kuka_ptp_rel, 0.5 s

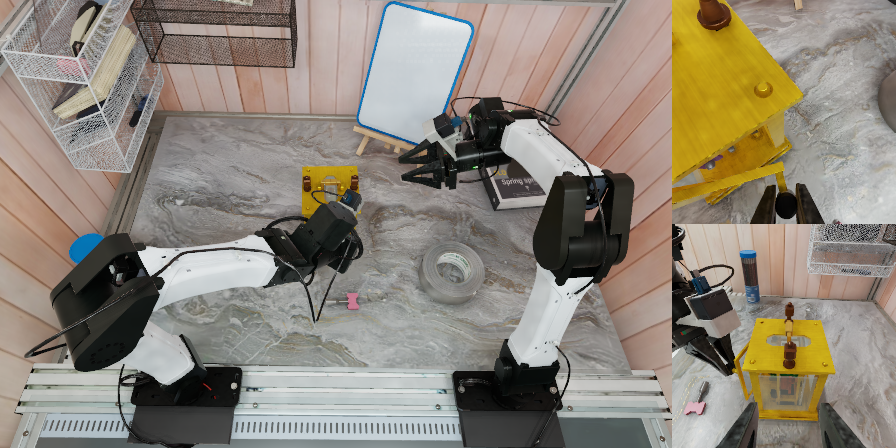R joints 5 112 93 -62 -75 -84, 372 -107 233, -5 97 -25, 100 6 3, 37. L joints -54 85 49 -9 -15 -15, 271 11 124, 61 -38 -69, -53 -85 0, 13. Camera -151 41 839, 54 -2 -84, 1 -100 2

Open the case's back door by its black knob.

R: GRIP(37.3)
L: PTP_REL {A1 0.76, A2 -0.91, A3 -0.83, A4 0.17, A5 1.00, A6 1.05}
L: GRIP(0.0)
